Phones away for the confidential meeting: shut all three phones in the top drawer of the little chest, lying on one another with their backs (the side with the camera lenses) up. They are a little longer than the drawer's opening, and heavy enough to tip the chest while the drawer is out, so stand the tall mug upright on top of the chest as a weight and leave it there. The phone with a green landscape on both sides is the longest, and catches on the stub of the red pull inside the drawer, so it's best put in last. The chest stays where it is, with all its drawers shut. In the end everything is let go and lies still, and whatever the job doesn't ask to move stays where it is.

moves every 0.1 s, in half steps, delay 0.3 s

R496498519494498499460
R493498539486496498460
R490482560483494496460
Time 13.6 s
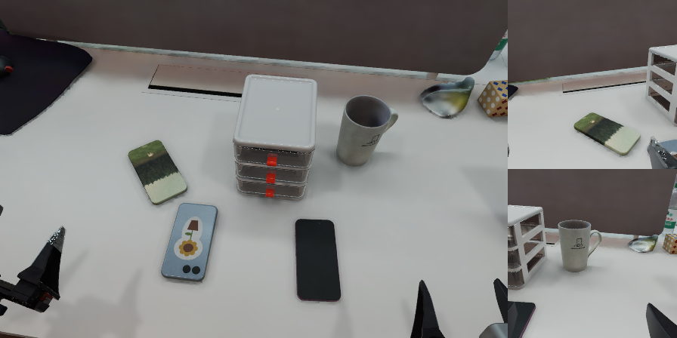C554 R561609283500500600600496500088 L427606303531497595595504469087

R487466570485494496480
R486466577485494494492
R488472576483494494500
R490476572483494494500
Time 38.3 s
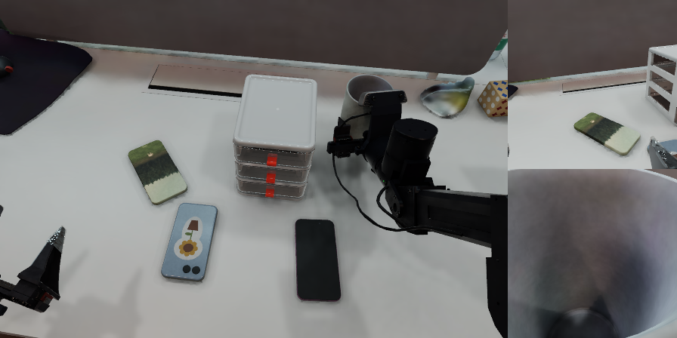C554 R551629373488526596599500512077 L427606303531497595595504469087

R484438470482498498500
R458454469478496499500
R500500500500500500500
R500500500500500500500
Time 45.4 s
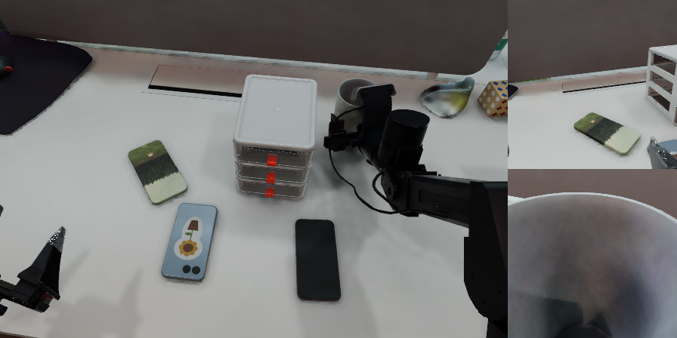C554 R550636381481528594598499520079 L427606303531497595595504469087

R498488502
R498488502
R498490502
R500490502
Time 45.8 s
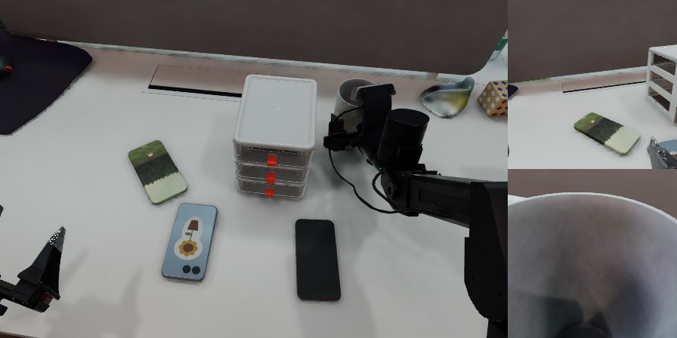C554 R550636381482528594598499519079 L427606303531497595595504469087

R500490502
R500490502
R500492502
R500494502
R500494502
R500496502
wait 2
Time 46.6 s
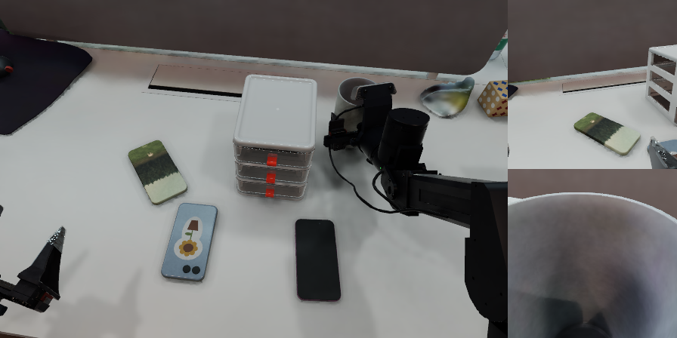C554 R550635381482528594598499519079 L427606303531497595595504469087

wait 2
R500494500
R500488500
R500480500
R498476500
R500472500
R502468498
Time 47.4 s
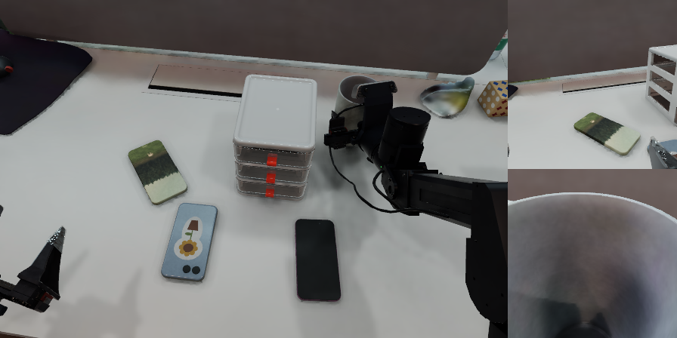C554 R550633381482527595598499519079 L427606303531497595595504469087

R505460493
R509456493
R511450490
R510448487
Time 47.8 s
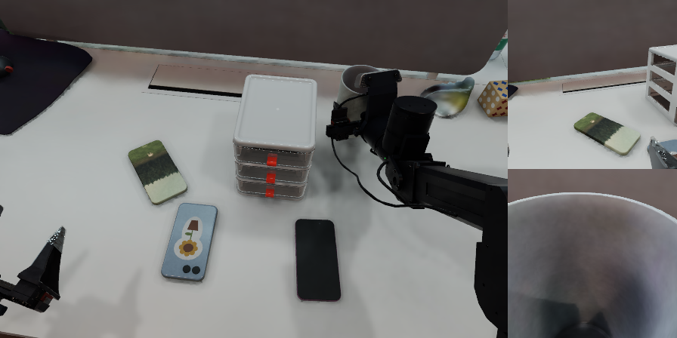C554 R550627381482526595598499519079 L427606303531497595595504469087

R504446485
R496444484
R485444482496500501490
R479444481
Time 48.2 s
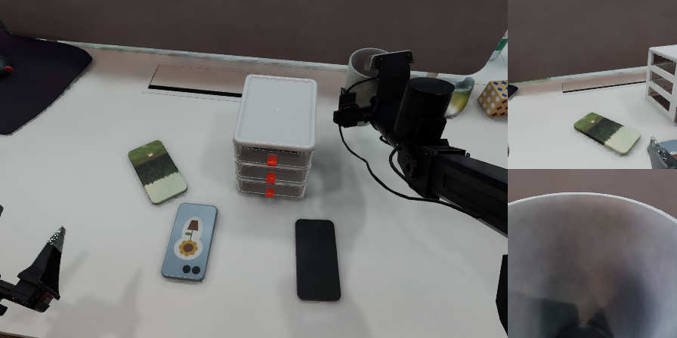C554 R551616380482526595598499519079 L427606303531497595595504469087

R471446480
R469448480
R463452481
R457456480494504501490
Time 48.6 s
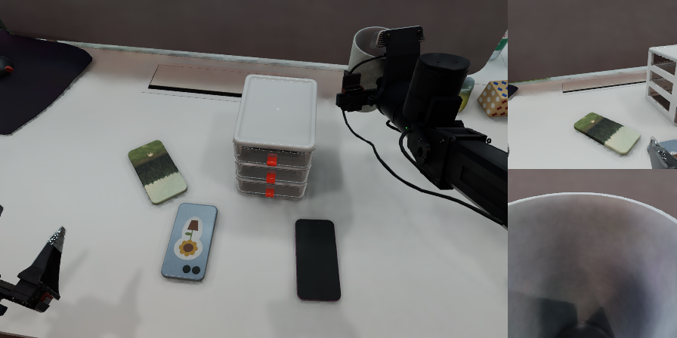C554 R549603377482526595598499519079 L427606303531497595595504469087

R447460479494504501490
R441466480
R437474482
R437480482496504501490
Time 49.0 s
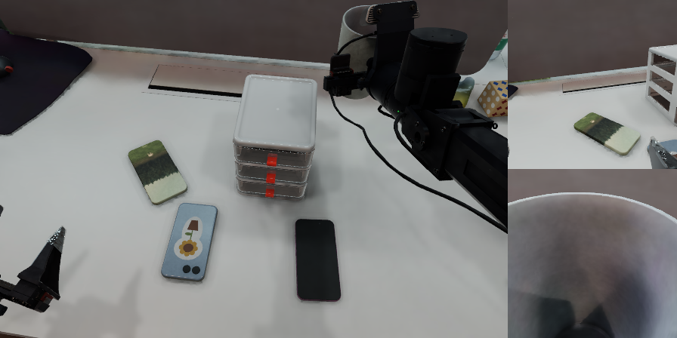C554 R541592374483526595598499518079 L427606303531497595595504469087

R433490485496506501490
R431496485498506498490
R432508489498506498490
R439522494496506499490
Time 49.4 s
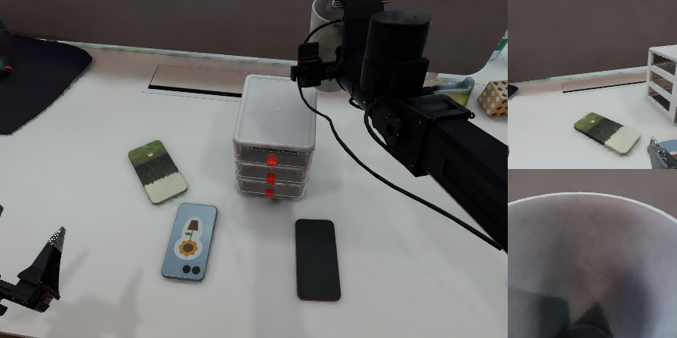C554 R528586370483526595598500518079 L427606303531497595595504469087

R466526499496506499490
R476536501496506499490
R478536503496506499490
R478538505496506499490
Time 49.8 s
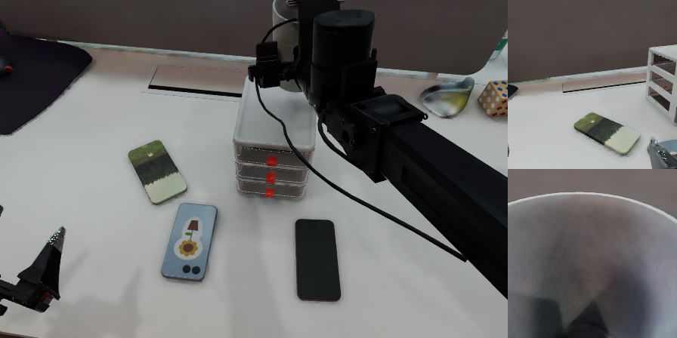C554 R514585368484525595599499516079 L427606303531497595595504469087

R482542502
R494536503
R504534503
R506530503
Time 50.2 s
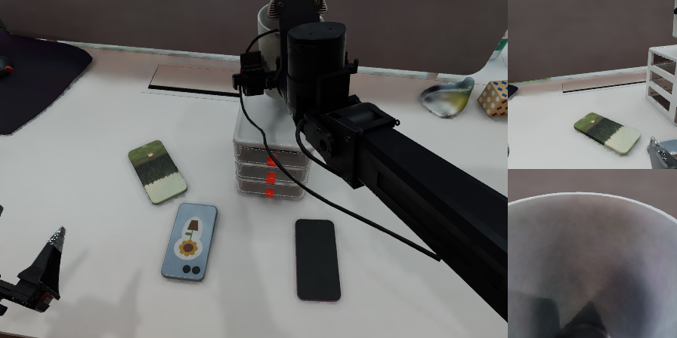C554 R510589367486526595599499514079 L427606303531497595595504469087

R504532503
R505532505
R505530505
R504530503
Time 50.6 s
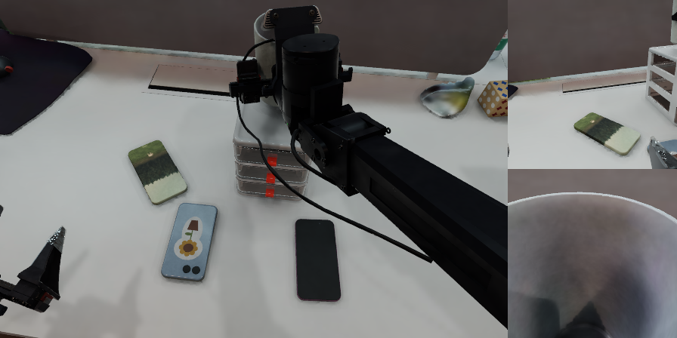C554 R509592367486526596599500514079 L427606303531497595595504469087

R504528503
R504524503
R504522503
R504520503
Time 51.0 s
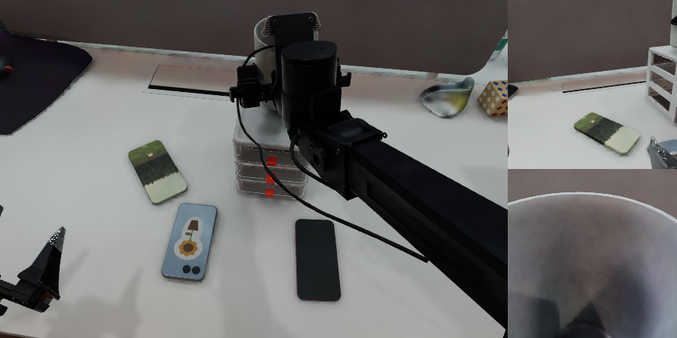C554 R509594367486526596599500514079 L427606303531497595595504469087

R504518503
R506520503
R506520503
R504516501
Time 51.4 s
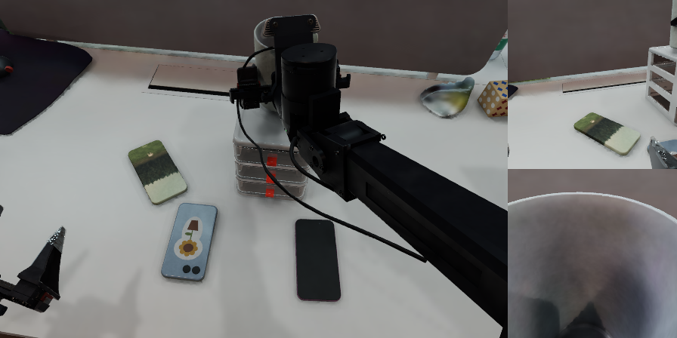C554 R509594367486526596599500514079 L427606303531497595595504469087

R502508500
hold
hold
hold
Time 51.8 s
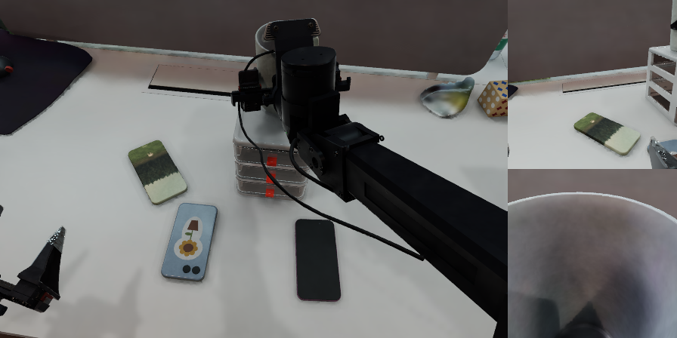C554 R510596368487527596599499513079 L427606303531497595595504469087

R500502500500500500514
R500504500500500498510
R500502500500500498508
R499514496494500497500
R499516496494500497500
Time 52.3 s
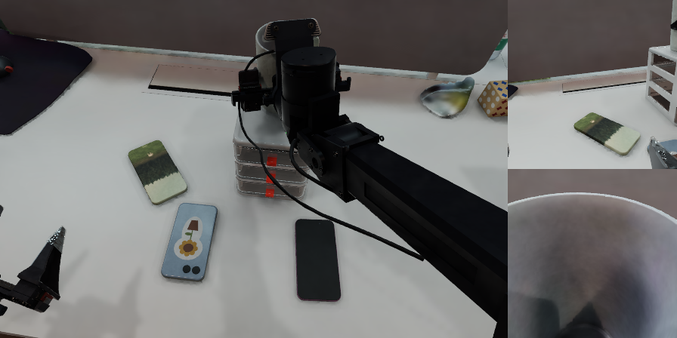C554 R510595368487525596599500513082 L427606303531497595595504469087

R499514496
R500510498
R502502482
R503494465
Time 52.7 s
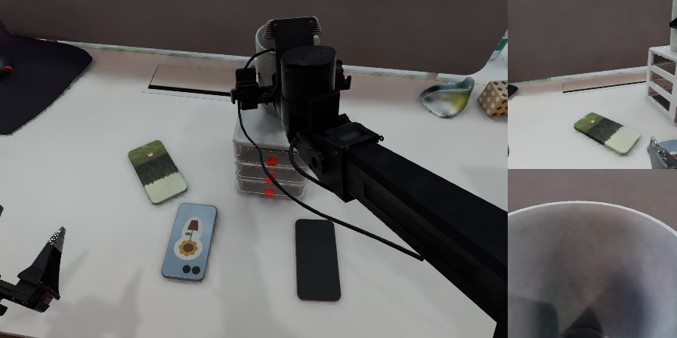C554 R510595368488525596599499513087 L427606303531497595595504469087

R506484443
R509478430
R509480434
R511494434490504501500
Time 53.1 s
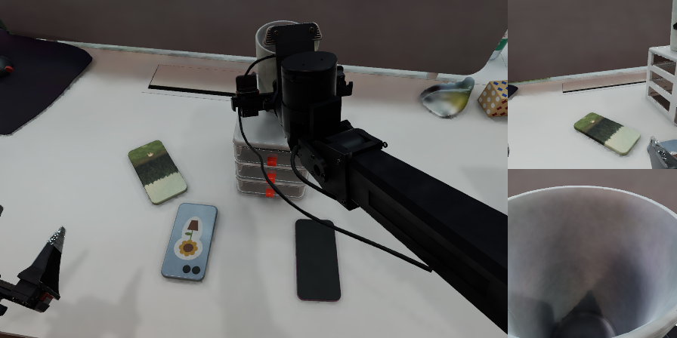C554 R510596363488527595599498513087 L427606303531497595595504469087

R515510431478506501500
R514520440474506500500
R516532439474506500500
R519542433474506500500
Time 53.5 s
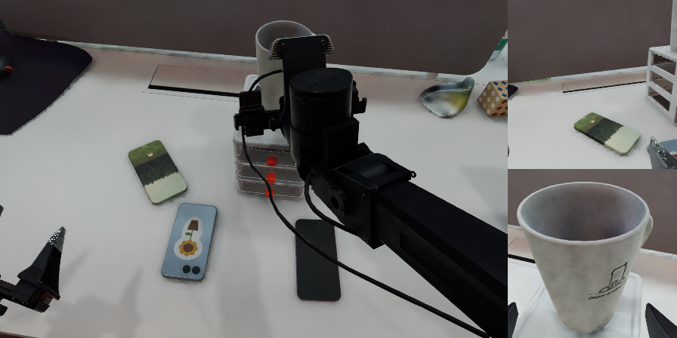C554 R512592350489530595599499512087 L427606303531497595595504469087

R519540431474506500500
R519538431476506499500
R519542429476506499500
R519544433475506497500
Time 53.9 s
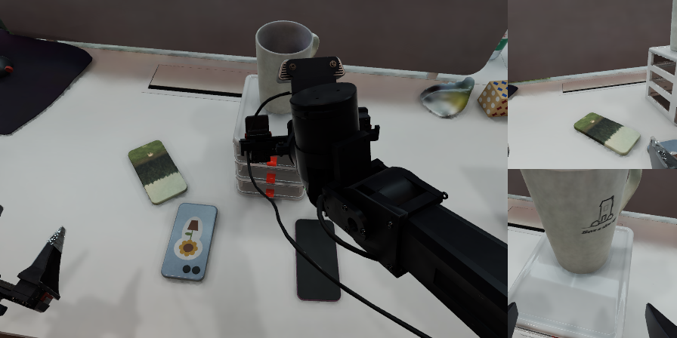C554 R515596338491544589600500510087 L427606303531497595595504469087

R519544435475506497500
R519546433476508499500
R519546435476506499500
R520550437476506499500
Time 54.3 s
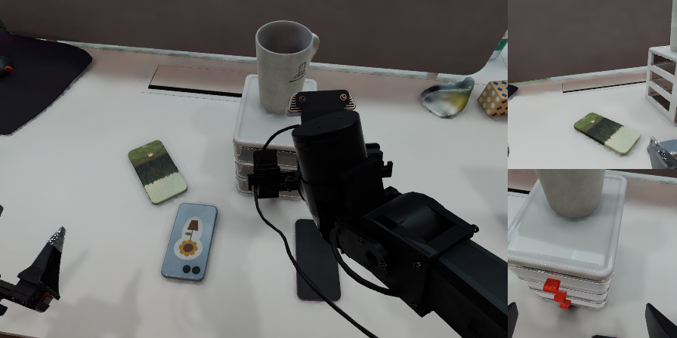C554 R518602326494556582600500507087 L427606303531497595595504469087

R519554435473506498500
R517554435473506498500
R518556439474506500500
R515554448474506500500
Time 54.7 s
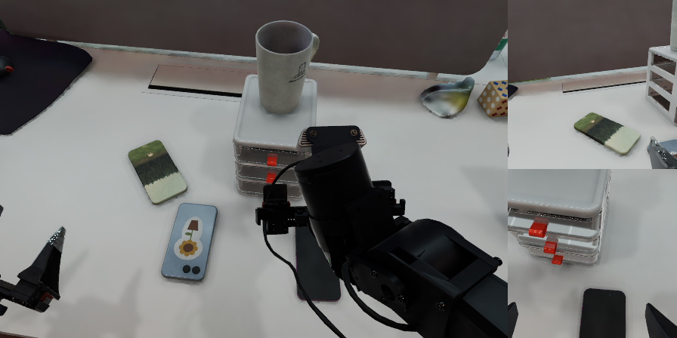C554 R521610314497567574600501503087 L427606303531497595595504469087

R512550454476506499500
R509540464480504499500
R508538473482504498500
R508536481482502500500
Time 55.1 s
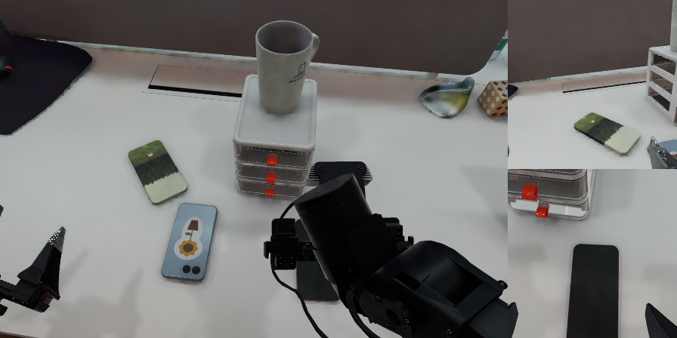C554 R524618304500577564600500500087 L427606303531497595595504469087

R506536485484502500500
R506532487486502500500
R507528489488504498500
R505526489488502498500
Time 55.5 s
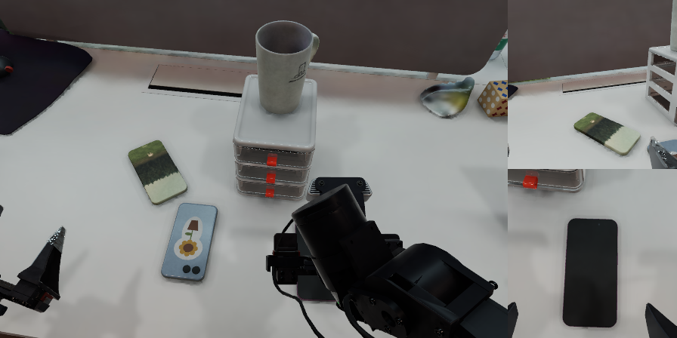C554 R525623300501583556600500498087 L427606303531497595595504469087

R507526489488502498500
R505524489488502500500
R505520491490502499500
R503514494492502501500
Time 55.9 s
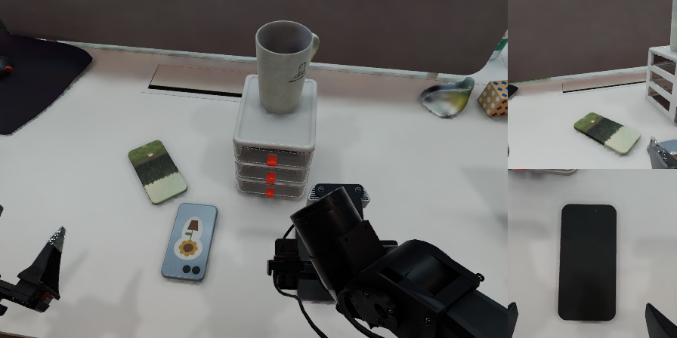C554 R526627299502586551600499497087 L427606303531497595595504469087

R503508496
R501508496
R501508496
R501506496
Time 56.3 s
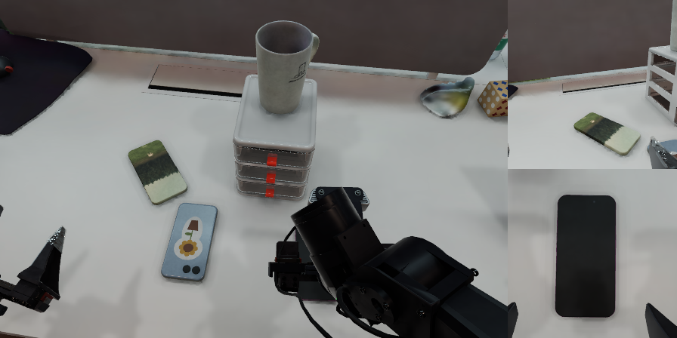C554 R526629298502587548600499497087 L427606303531497595595504469087

R501506496
R502504498
hold
hold
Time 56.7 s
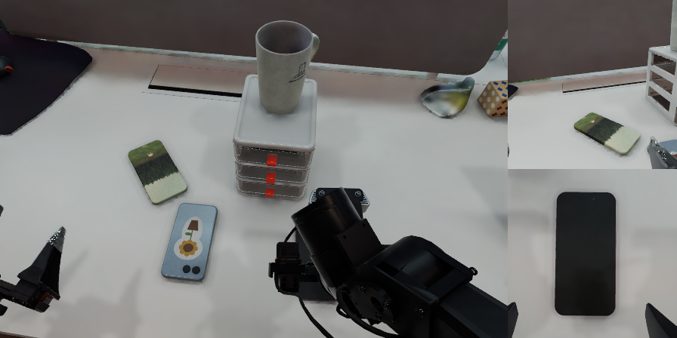C554 R526630298502588547600499496087 L427606303531497595595504469087

hold
R500524518
R499546538
R498556549
R497554551
R497556553
R496546545
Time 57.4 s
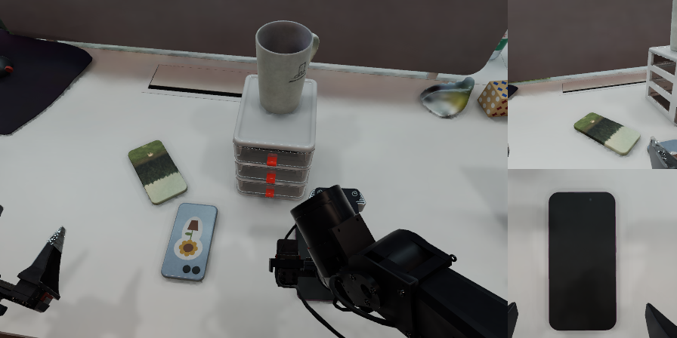C554 R527636301503589545600499495087 L427606303531497595595504469087

R497536537
R497532535
R496526531
R497518525
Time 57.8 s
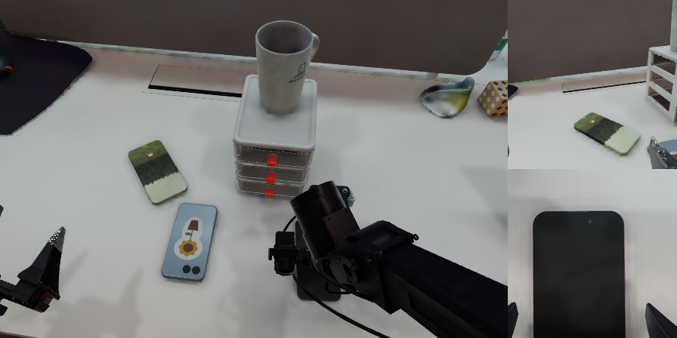C554 R527646309504589545600499494087 L427606303531497595595504469087

R496508519
R500508512
R499510504500498498463
R500508500498498500463
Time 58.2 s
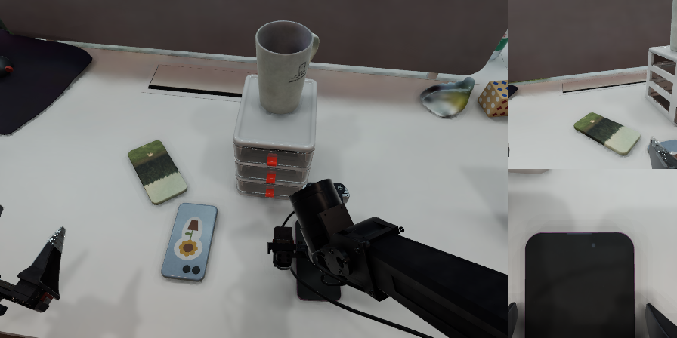C554 R527651314503588547600499495087 L427606303531497595595504469087

R499508494498498500476
R499510492496498499481
R499508494498498498481
R501508494498498498481
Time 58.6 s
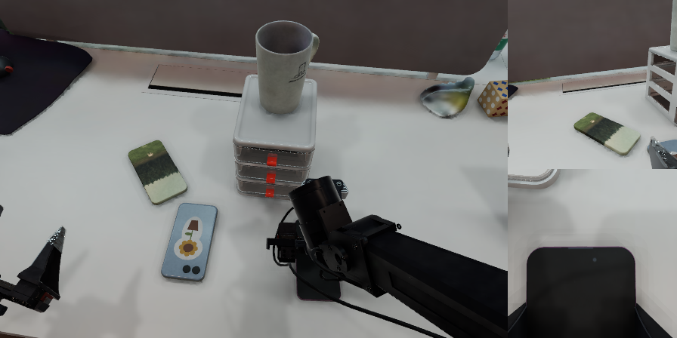C554 R527651316503588548600499495070 L427606303531497595595504469087

R501496492
R501482490
R501458480
R499434476
R496424488506502517490 L515500504496498501460
R498428500509504533490 L531500506490498501460
R502438502508506541490 L538494511488494502465
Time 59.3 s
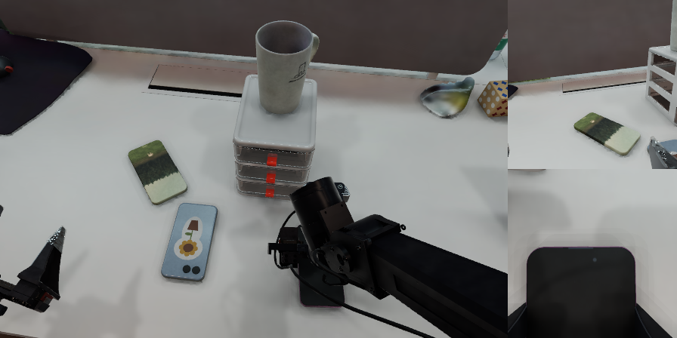C554 R528649312504589544600498496070 L427606303531497595595504469087

R502440502508504543490 L536488513490490503485
R501438504510504543490 L544486514488490504495
R499434510512502545490 L551484515486490502500
R500434512512502545490 L559484516486490502500
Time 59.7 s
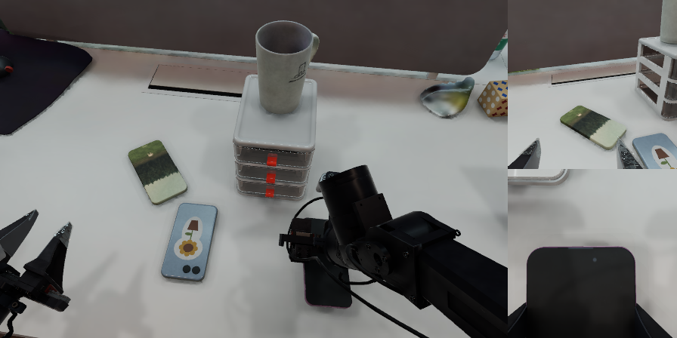C554 R528638310488588546599516494070 L434607304533505594594503467042

R502434512512502545490 L565484515484488500500
R498448512512502531490 L542488511490490499500
R498446512512500531490 L540488511490490497500
R500440512513500535490 L554490511484492500500
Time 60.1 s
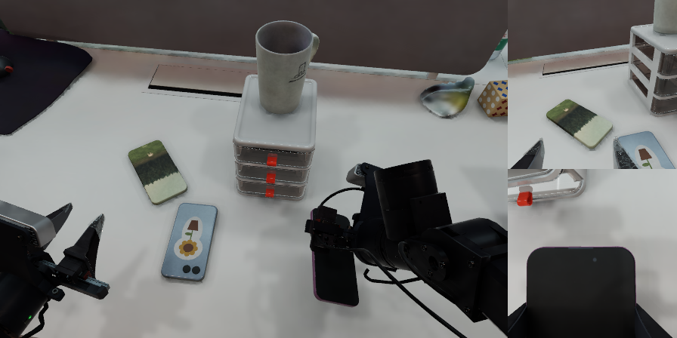C554 R530631309468582548591541492070 L446606306530516594595505469040

R500446512512500529490 L545492508488494500500
R500444512512500531490 L545500506486494502500
R502440512511500537490 L556494509484492502500
R502444512512500531490 L545494506486494502500
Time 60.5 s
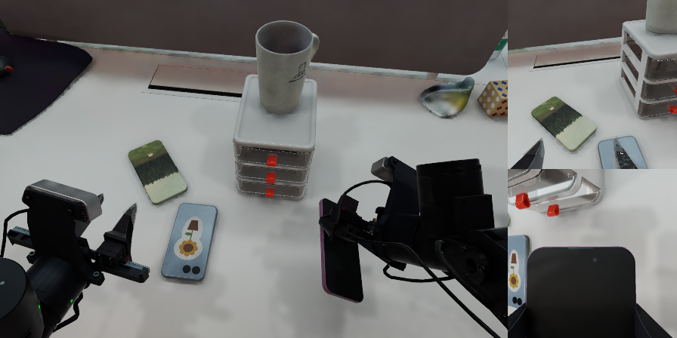C554 R532625309455574550582557491070 L456604308526524593596503472040

R500442512512500531490 L543498508484492502500
R501438510511500537490 L554498511482492504500
R501444510512500529490 L543498506486494504500
R501440508514498530490 L541502507486492504500
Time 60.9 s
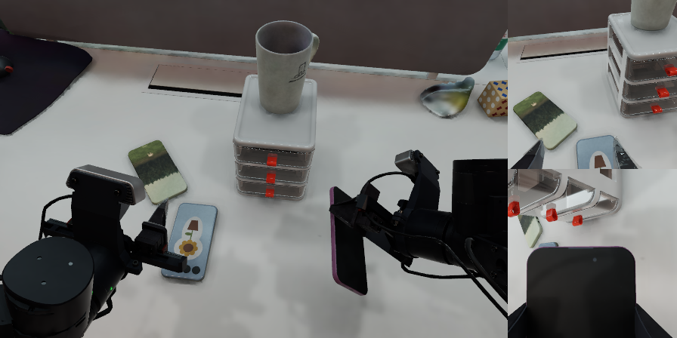C554 R533619310444564553570570490070 L466603309523532592597502474040

R503434508513498537490 L554498511482492504500
R503442508512498529490 L542498509486494504500
R503438506512498531490 L541502507484494504500
R505434505513498537490 L554502511480492505500
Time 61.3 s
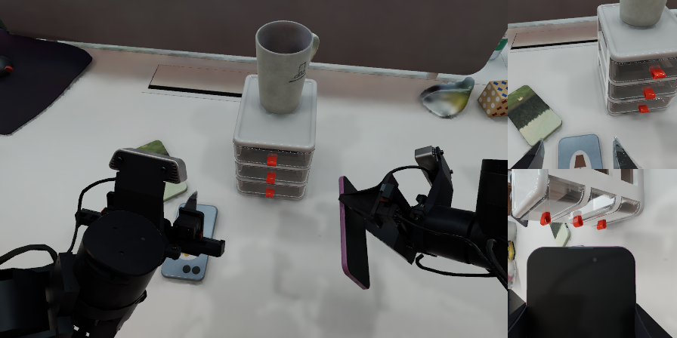C554 R535613311435552555556582490070 L477602311520541589597502477040

R503442506512498529490 L543504506484494504500
R503438504514498528490 L539508507482496504500
R504434501513498535490 L548506512480494505500
R504440503514498528490 L538506509484496504500
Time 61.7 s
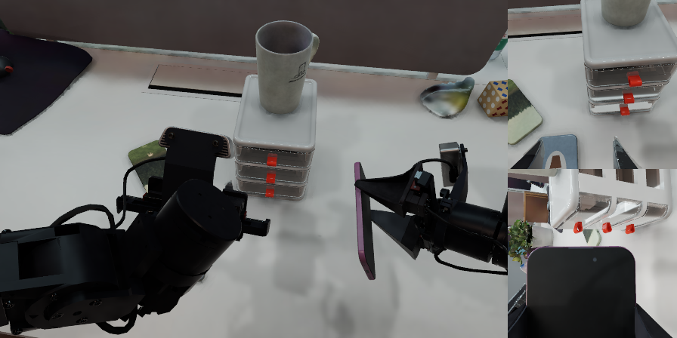C554 R537607312427537558539591490070 L487601314516550585598501481040

R502442502513498524490 L525512507485496506500
R504444499511498523490 L526510511485494506500
R504446499511498523490 L530510512484494504500
R502454500512498515490 L513512506489496506500
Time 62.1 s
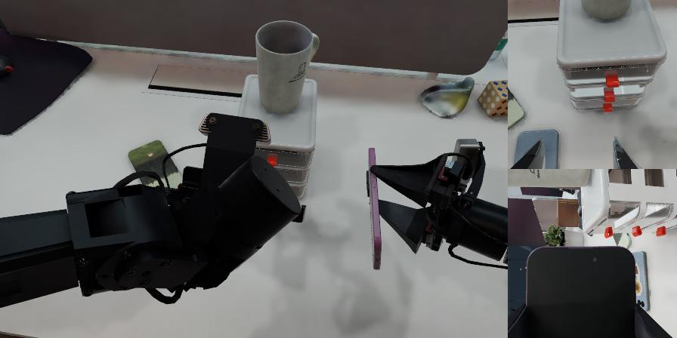C554 R538601312423523560522597492070 L496602316513559580598501482040

R502460500512498513490 L507510507488496504500
R502464500510498511490 L507508509490496503500
R502466500509498509490 L507510509490496503500
R502468500511498507490 L505510505491498505500
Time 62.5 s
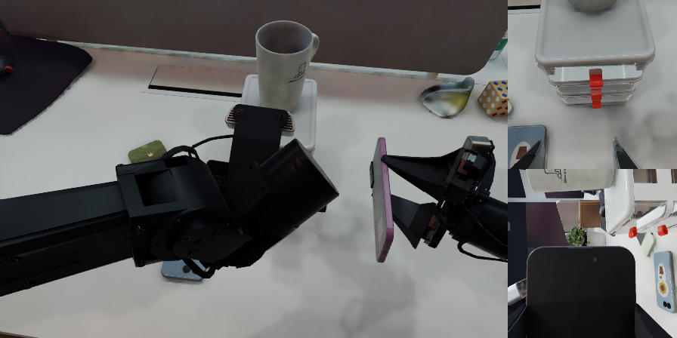C554 R539596312421512561510599494070 L501603317511565575599502484040

R502470500509498507490 L503508506492498503500
R502470500509500507490 L503508508492498503500
R502470500509500507490 L505508507492496503500
R502474500510500503490 L501506504495498505500
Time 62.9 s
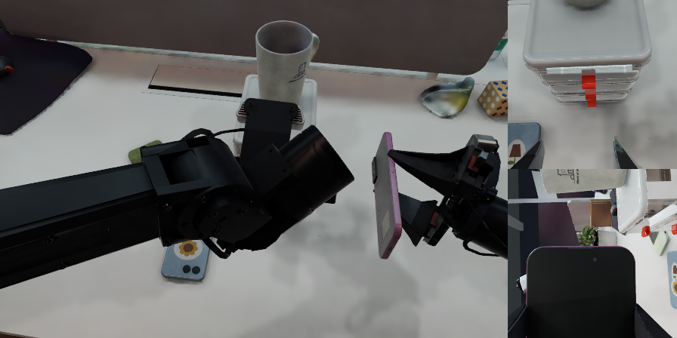C554 R539593312421506561504600494070 L504605319509569571599502486040

R500478500510500501490 L494504501
R500480500508500499490 L494502499
R500482502508500499490 L494500501
R500482502508500499490 L494500501
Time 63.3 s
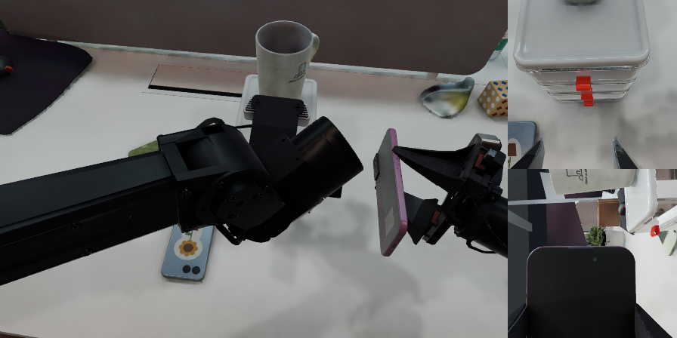C554 R540592312421503561499600495070 L505606320508572569599502486040

R500482500508500499490
R500488500
R500492500
R500494500
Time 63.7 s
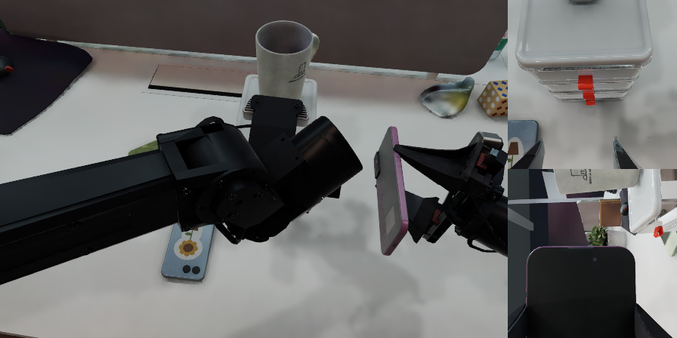C554 R540591313421502561499600497070 L505606320507572569599503486040

hold
hold
hold
hold
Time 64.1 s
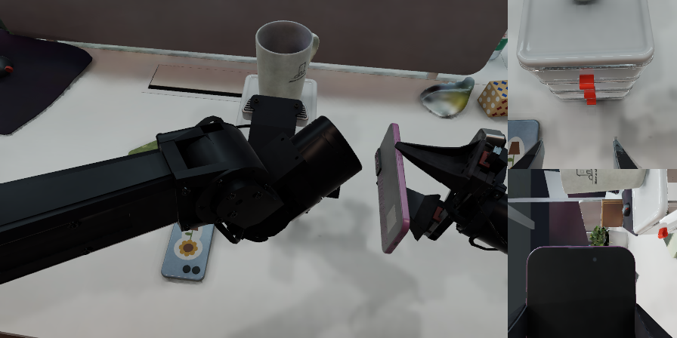C554 R540589313421501561500600498070 L504606320507572569599503486040

L505516524
L511534549
L514546563500498498500
L515544554
L516540544
L514530532
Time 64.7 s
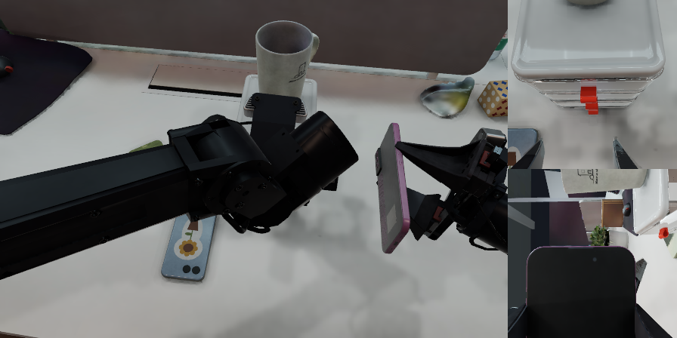C554 R540589312421501561500600498070 L505610326505572569599504489040

L513524522
L508514513
L507512509
L506506503500502498460
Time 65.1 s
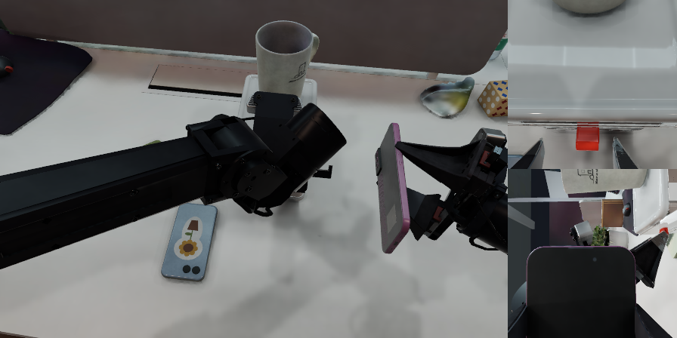C554 R540589312421501561500600498070 L506618335505572569599503490040

L506506499500502498460
L506502499500502498475
L504502499500502500486
L502502498500502500486
